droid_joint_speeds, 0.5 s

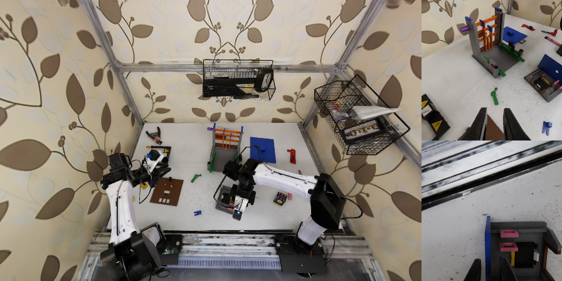R joints 53 99 73 -69 -14 -108, 141 -50 97, -24 10 -97, 34 94 1, 18. L joints 27 61 53 -60 62 65, 247 265 242, 57 -70 -43, -78 -63 0, 20. Camera -127 70 889, 63 1 -78, 1 -100 -1

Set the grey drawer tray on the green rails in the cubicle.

[0.02, 0.01, -0.08, 0.10, 0.00, 0.02, 0.80, 0.00, 0.00, 0.00, 0.00, 0.00, 0.00, 0.78]
